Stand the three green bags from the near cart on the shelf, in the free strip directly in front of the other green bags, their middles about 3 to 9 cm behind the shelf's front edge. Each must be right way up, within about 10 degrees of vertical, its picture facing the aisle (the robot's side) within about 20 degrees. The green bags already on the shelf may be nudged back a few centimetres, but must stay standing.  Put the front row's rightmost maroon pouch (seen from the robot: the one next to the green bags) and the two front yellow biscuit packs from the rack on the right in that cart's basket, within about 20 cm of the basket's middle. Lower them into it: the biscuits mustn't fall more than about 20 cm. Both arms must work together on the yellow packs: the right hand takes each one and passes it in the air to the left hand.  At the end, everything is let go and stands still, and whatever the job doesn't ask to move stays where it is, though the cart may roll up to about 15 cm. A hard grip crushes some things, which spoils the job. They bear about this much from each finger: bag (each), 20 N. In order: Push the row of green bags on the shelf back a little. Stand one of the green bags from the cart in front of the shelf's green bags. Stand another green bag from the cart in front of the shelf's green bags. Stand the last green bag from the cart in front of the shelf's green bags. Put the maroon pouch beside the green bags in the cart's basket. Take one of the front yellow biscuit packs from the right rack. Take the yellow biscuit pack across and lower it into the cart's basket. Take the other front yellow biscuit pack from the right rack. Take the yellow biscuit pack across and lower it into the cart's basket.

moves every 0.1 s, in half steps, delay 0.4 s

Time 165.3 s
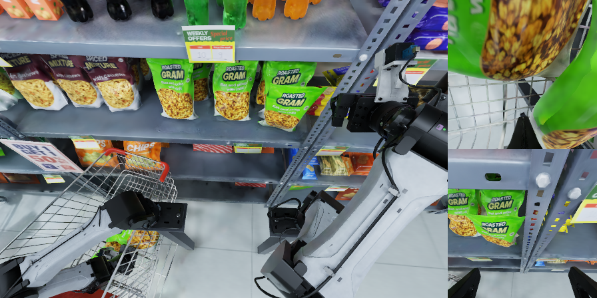C559 R568580333504552585600498497095 L400750272507594534523466591002

L508496508
L506498502
hold
hold
hold
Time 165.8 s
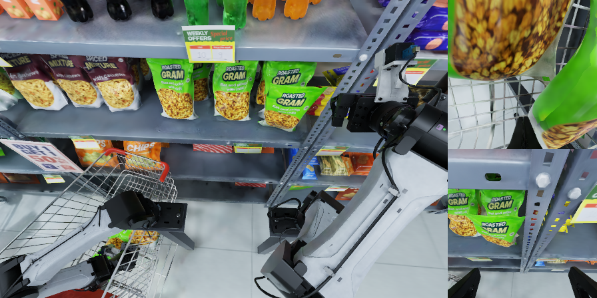C559 R568580333504552585600498497095 L401750275508592539521460589002

hold
hold
L498502496
L498502496
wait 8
L501498514506500500514
L501496532512500497514
L504494548520502495520
L507492562526500495513
L509488566530498495520
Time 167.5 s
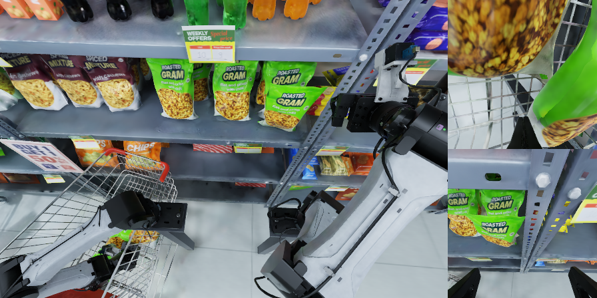C559 R568580333504552585600498497095 L402749276509591540520459589002

L509484568530496493513
L511480570530496493522
L507480570528498495516
L503478566528496497524
L501478566528496497516
